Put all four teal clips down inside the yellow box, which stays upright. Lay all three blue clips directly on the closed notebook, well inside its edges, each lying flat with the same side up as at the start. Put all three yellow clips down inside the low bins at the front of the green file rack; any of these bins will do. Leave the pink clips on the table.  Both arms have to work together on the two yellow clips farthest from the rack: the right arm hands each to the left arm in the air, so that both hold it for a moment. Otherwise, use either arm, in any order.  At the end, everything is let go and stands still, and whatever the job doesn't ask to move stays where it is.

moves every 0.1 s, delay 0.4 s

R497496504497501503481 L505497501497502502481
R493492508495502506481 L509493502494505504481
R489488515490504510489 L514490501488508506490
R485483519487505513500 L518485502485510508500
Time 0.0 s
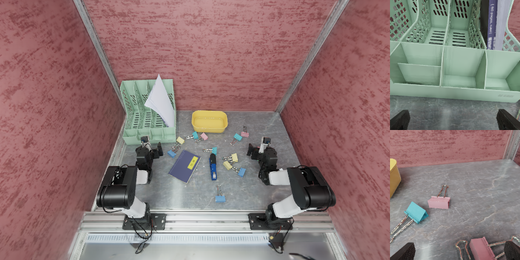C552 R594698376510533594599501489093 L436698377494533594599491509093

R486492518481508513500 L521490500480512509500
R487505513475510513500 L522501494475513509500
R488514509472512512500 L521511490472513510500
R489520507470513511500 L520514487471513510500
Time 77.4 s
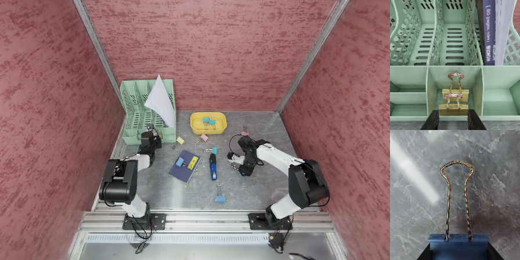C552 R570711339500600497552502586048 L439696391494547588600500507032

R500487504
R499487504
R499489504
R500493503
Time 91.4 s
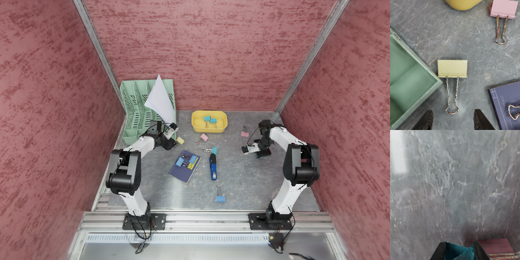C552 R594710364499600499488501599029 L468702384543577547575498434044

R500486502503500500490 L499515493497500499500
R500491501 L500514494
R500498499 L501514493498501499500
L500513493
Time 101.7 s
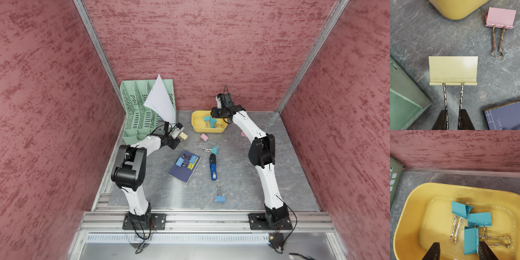C552 R531687429467572561595525521041 L475705388543577547575498434015

R500510484496491496495 L496492501506506508490
R501508473496484494500 L493486503510509513490
R503498466497479492500 L489479504513510518490
R503478463501476493500 L486472505515511522490
R502460463505474495500 L484465506516512523490
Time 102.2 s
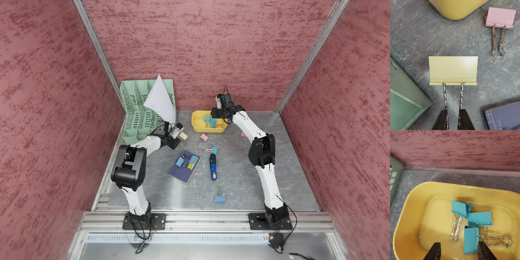C552 R531689429467573560594524523038 L476705388543577547574499433015

R501457462507472496500 L483461508517512524490
R500464460506471496500 L482463508517512525490
R501475458504471496500 L482468506516512526490
R501483456503470496500 L483471504515512527490
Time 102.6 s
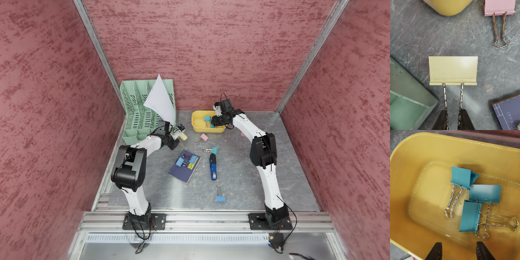C552 R532699419463581546590519538037 L474705388538579549566514426015

R502485455503470497500 L482470504514512527490
R502483454504470498500 L482468505514511527490
R501482454505470500500 L481466506514511527490
R501481454505470501500 L481465506513511527490
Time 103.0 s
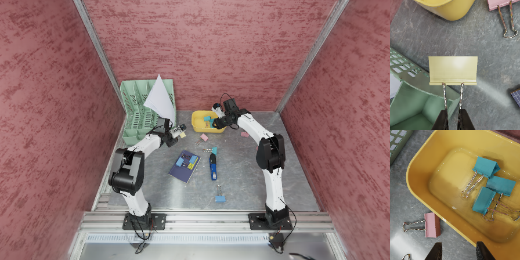C552 R532693409455581538578514561037 L471698390528578556550538422015

R501483454506470503500 L481465506512511528490
R501486453506470504500 L481465505512510528490
R500488456506473504500 L482465505512510528490
R499487461507475505500 L481465505511509528490
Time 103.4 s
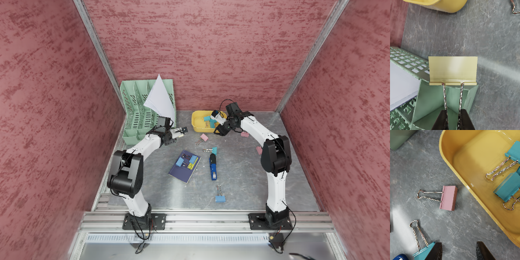C552 R533694396449582526558511581037 L467694392518577561529555422015

R498489469507479506500 L481464507512509528490
R497490474507482506500 L481462509513508528490
R495492481507486505500 L482468507511508527490
R493493484506488504500 L483473505509507526490
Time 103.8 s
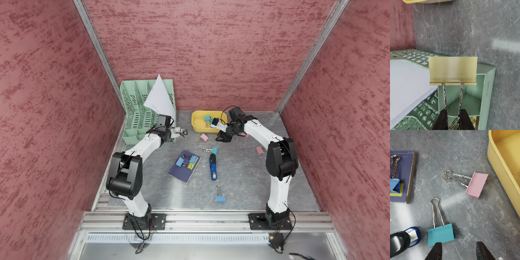C552 R533695384443581515535508593037 L464690394508574566504566425015

R493489488505492504500 L486477503508504519490
R493490491503494504500 L486478503507503518490
R494491493502496504500 L487479503507503517490
R495491493501497503500 L488481501506502515490
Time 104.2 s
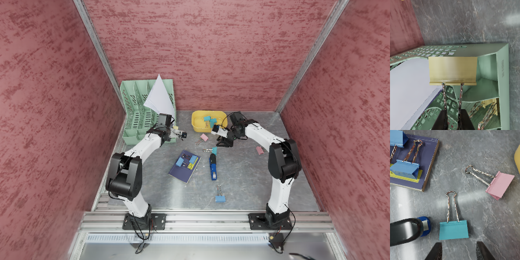C552 R533699378439579508519504598037 L460686396497570571476569431015

R495492493501497503500 L487482500505502516490
R495492493500498503500 L485484499504502518490
R495493492500498503500 L485485498504501518490
R494494492499498503500 L485486498503500517490
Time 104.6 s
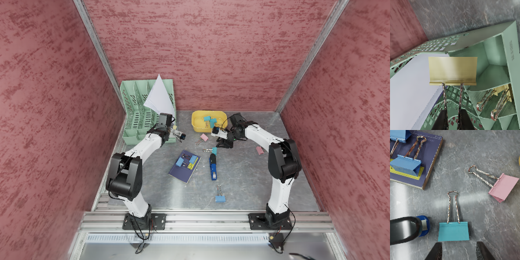C552 R533700378439578509516501599037 L458684397492567574464567435015

R494495492499498502500 L487488497503499512490
R494494492499498502500 L489489497503499508490
R494495491498498502500 L491490496503498505490
R495495490498498502500 L492491496502498504490
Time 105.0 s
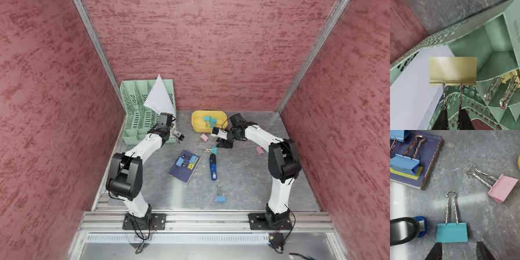C552 R533700378438578510515500599037 L456682398486563576452563439015

R495495490498499502500 L492491495502497503490
R495495490497499502500 L492491496502497503490
R495493491497499502500 L494491496502498502490
R496492492498499502500 L496492497
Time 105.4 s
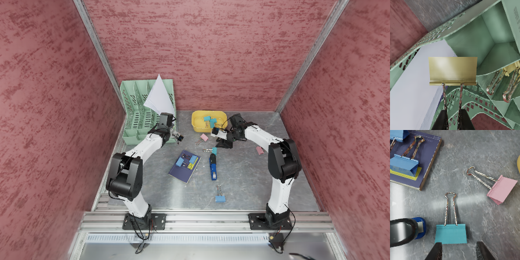C552 R532701378438578510515499599037 L455682398483562577447560440015

R498492494 L497494498
R499493496 L498498499
R500493498
R500495499 L500502500
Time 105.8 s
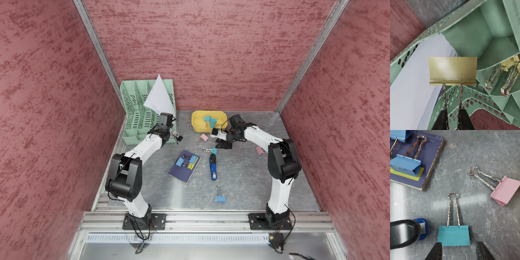C552 R531701377437577509514500599037 L454680398480560577447560440015

R500497500
hold
hold
hold
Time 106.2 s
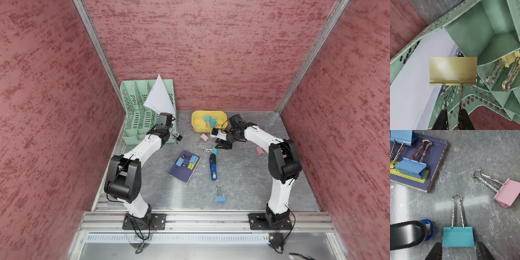C552 R531700376436577508514501599037 L454679397480560578447560440015

R505505499497502492500 L501500505504500499490
R510511496494504485500 L502499510508500498490
R508512499494504480500 L502506511508500497490
R506516502495503478500 L502511511507499498490
R500523505495502478500 L502520509504500498490
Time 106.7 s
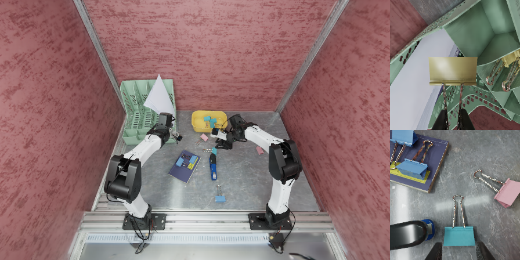C552 R531699375436577507514502599037 L454679398480559578447560440015

R497531506495502479500 L501529507
R489534512498501484500 L500539504499499499490
R481532518502500490500 L501544502497500500490
R487537513501499493500 L501539501497500500490
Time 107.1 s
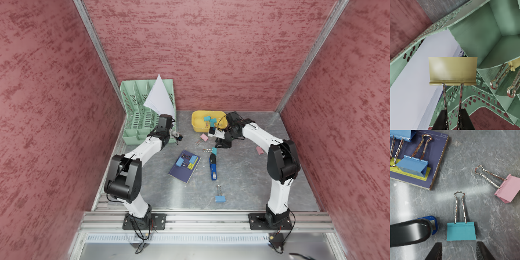C552 R530697375447584507516502599037 L454680399481555581448565444015

R494544506499500493500 L501533501497500500490
R500544503498501494500 L501533500496500500490
R503543502498501494500 L501537500494500500490
R503540501498500494500 L500541498493500500490
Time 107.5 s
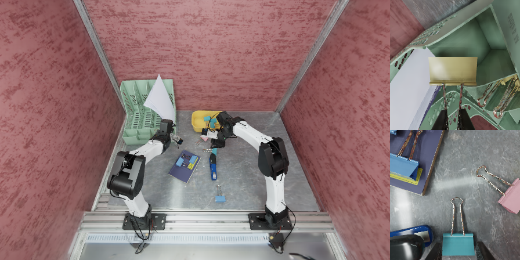C552 R524702377456590505514502599037 L454689399481555581448564444015

R503537500498500495500 L500544497491500501490
R504534499497500495500 L500544497490500501518
R506533498497500494500 L500543497490500501518
R506530499497501495500 L500540495490501500514
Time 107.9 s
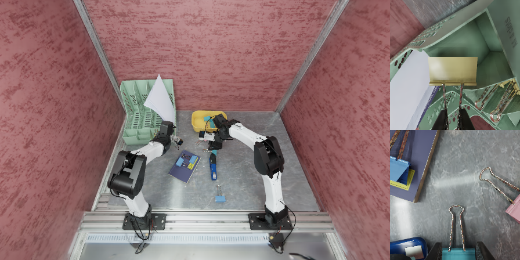C552 R522709378458591504513502599037 L454690398480553582448565445015

R506527499497501495500 L501522496494501499500
R506526499497501495500 L504504491496500498500
R505525499498500495500 L507495485496500497500
R505525499498500495500 L510481480497501497540
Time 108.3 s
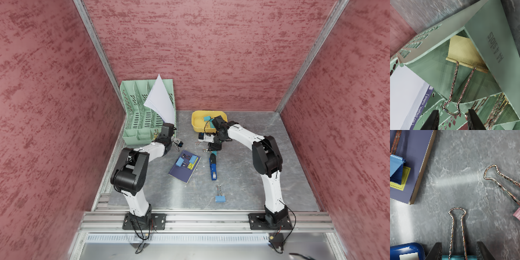C552 R522712377458591503513503599036 L453698398478557579447561442032

R506524499498500495500 L512468477498501497540
R506522499498500495500 L513465480500502497522
R505514499499500497500 L519474477496505497500
R502504501 L525483473492507497500
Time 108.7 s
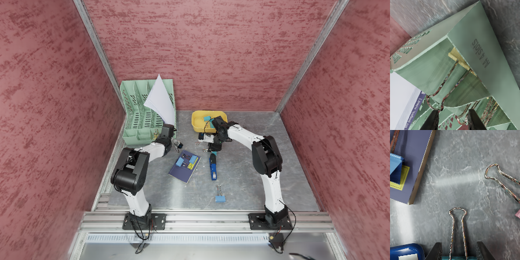C552 R522713377459591503513503599036 L453698396478559578447560440042

R501502501500500499470 L532490468489510496500
R501502500500500499470 L536490466489512496500
R501501499499500500486 L535492466489512496500
R501501498499500500492 L535495465489512496500
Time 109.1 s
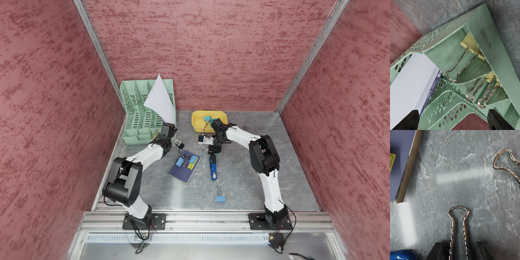C552 R523718377462592501514504599036 L457689390482559578446561442073

R501501498499500500492 L534496465488512497500
R501501498499500500492 L534497464488513497500
R500488499 L534496464488513497500
R500475500500500500490 L534496463488513497500
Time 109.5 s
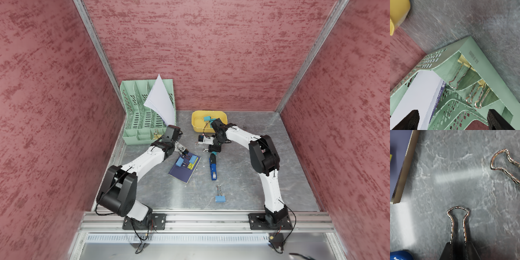C552 R523718377462593502514504599015 L467687379492567574440556443073

R500466500 L534496463487513498500
R499458502501500501490 L533496463487512498500
R498459504 L532500462486512499500
R497461504503500502490 L532505461485512501500
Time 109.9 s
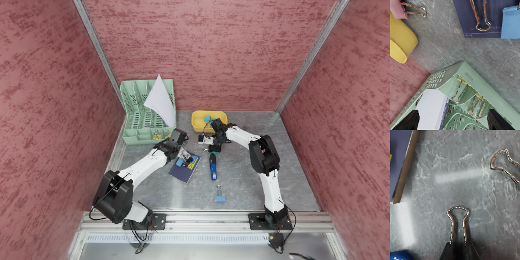C552 R523718377463593501514504599015 L477687368502575566432549446073

R498467503504500502490 L532506460485513501500
R497470504504500503490 L532506461485513502500
R497472506505500503490 L530508462484512503500
R496472507506500504490 L530509461484512504500
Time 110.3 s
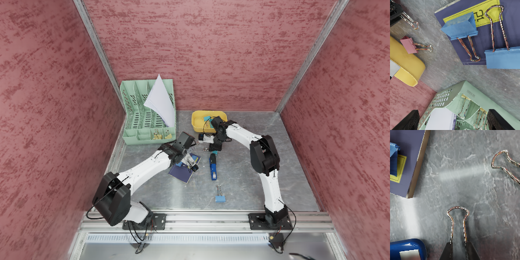C552 R524714376464593498514507599015 L487687358510582557425543451073

R495471508506500504490 L530509460484512504500
R495471509506500504490 L529508460485512504500
R495473508506500504490 L529508460485512505500
R496478506505500504490 L528509459485511506500
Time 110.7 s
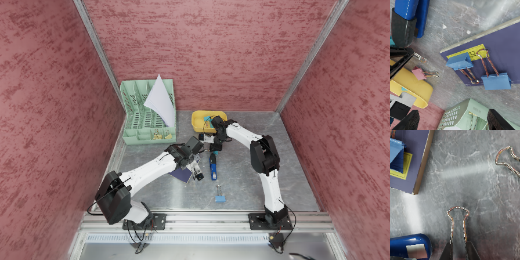C552 R524713375466594496514509599015 L497688347515588546417536458073

R498488502503500502490 L527509460485511506500
R499498500 L526510459485511507500
R499505499 L526510459485511508500
R500505499 L525510459485510508500
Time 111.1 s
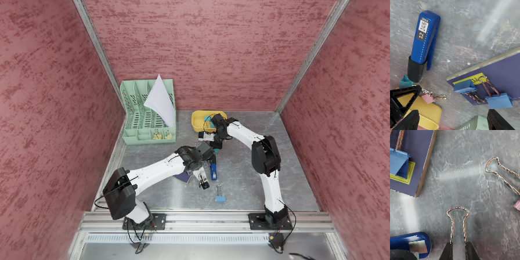C552 R523708377464593500514505599015 L507689336517592534410529467073

R500505499 L525510458485510509500
R500505499 L523511457485510510500
R500505499 L522511459486510510500
R500505499 L520514459486509511500
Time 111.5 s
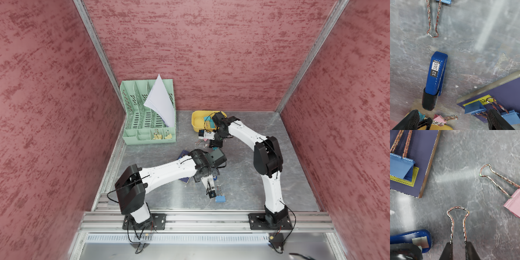C552 R523705377462593502514503599015 L517691326516596523405522477073

R500505499 L519515460487508512500
R500505499 L516515464489507512500
R501505499 L508513471491505510500
R501505499 L499511479492502509500
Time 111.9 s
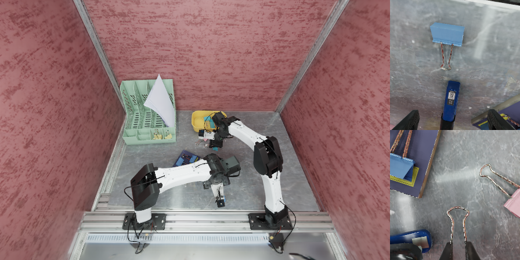C552 R523705377462593502514503599015 L527693315513598512402514487073

R500505499 L497513485493501507500
R500505499 L501517487494501505500
R500504499 L501515488495501505500
R500504499 L499517488495500505500
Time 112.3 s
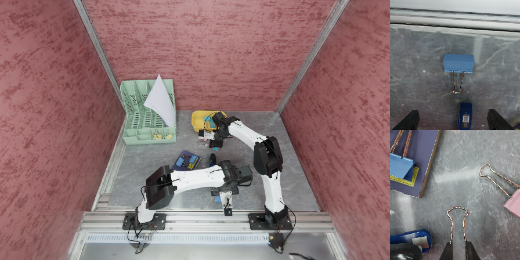C552 R523705377462593502514503599015 L534697307507600506400507495073

R500504499 L496518489495500506500
R501504499 L495517490495500506500
R500503499 L493519489495500506500
R500501500 L493520489495500506500
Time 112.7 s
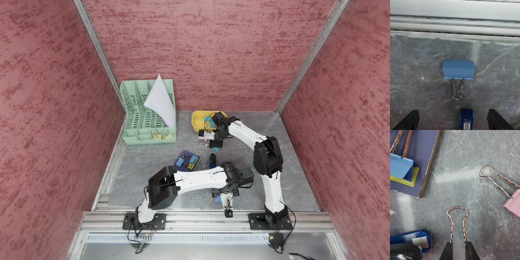C552 R523705377462593502514503599015 L535699306505600504400505496073

L493520489495500506500
L494519489495500506500
L494519489495500506500
L493520489495500506500
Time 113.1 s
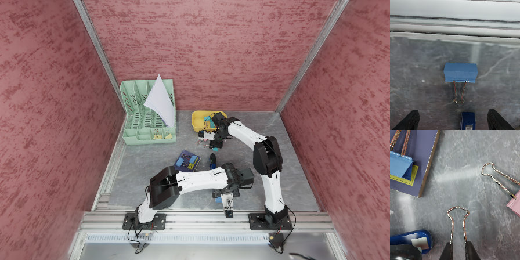C552 R523706377463593501514504599015 L536701306505600504400505496073

L493517489495500506500
L493514490495500505500
L493512490495500505500
L493512489495500506500
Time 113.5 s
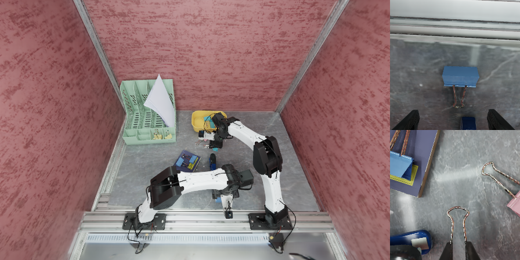C552 R523706377463593501514504599015 L536704306505600504400505496073

L492511489495500506500
L492510489495500506500
L492509491495500505500
L493505493496500504500
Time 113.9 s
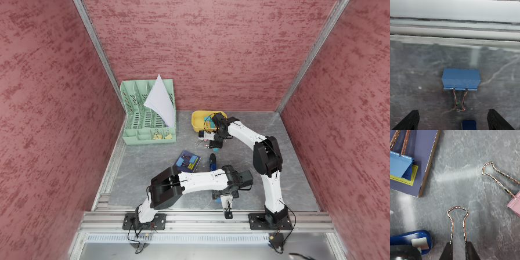C552 R523706377463593501514504599015 L536705306505600504400505496073

L495503496498500503500
L496501498
L498501500
hold
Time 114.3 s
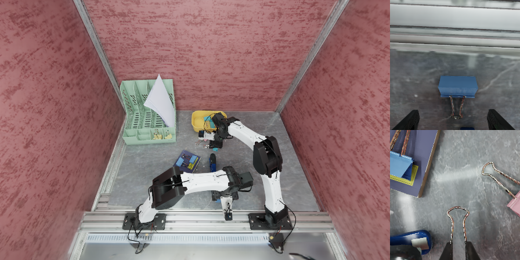C552 R523706377463593501514504599015 L535707304502600501400502496073

hold
hold
R500500511501504501490 L501505501
R500501522502509502490 L502511502
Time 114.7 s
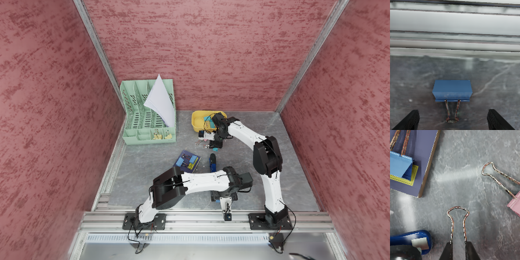C552 R523706377463593501514504599015 L534708303500600500400500496073

R497495532503515504490 L502520502
R495488538503520506490 L503526502
R495482542504523508490 L505524503
R494478544504525508490 L507519503501501497500
R493479543504526509490 L509513504502501496500
